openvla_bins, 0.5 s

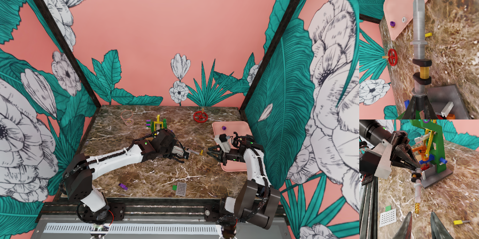R 152 161 780, -89 -6 44, 40 -56 73, 25. L -8 147 839, 53 7 85, -28 96 9, 12. Camera 910, 2 -63 -78

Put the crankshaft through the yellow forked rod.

128 128 128 128 128 128 70 126 133 132 125 125 131 0
